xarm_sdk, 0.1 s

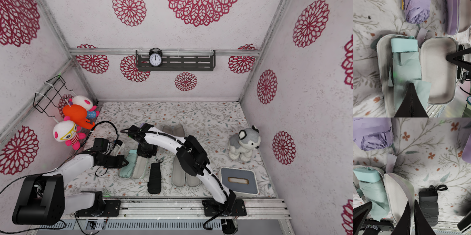R 248 88 65, 0 8 -100, -8 -99 -8, 7. L 215 208 46, 23 -55 -80, -18 -83 52, 0. Camera -140 -68 862, 65 -1 -76, 0 -100 0
right.set_servo_cartesian([247.6, 88.0, 65.3, -175.3, 0.2, -4.5])
right.set_gripper_position(61)
left.set_servo_cartesian([214.9, 207.8, 46.0, 147.1, -17.1, -1.6])
left.set_gripper_position(0)

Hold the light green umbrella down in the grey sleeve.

right.set_servo_cartesian([245.8, 89.6, 63.6, -176.0, 0.2, -5.3])
right.set_gripper_position(42)
left.set_servo_cartesian([208.8, 211.7, 35.3, 149.0, -15.3, -2.1])
